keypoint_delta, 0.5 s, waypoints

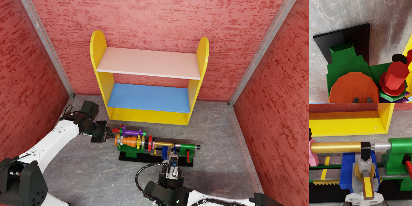R 97 734 273, 11 38 92, 99 -1 -12, 34. L -194 719 406, 46 86 21, 11 -29 95, 9. Camera 882, 2 75 66, 100 -3 0

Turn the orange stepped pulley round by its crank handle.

R500500500505500499496500500 L500499490497507482499500500
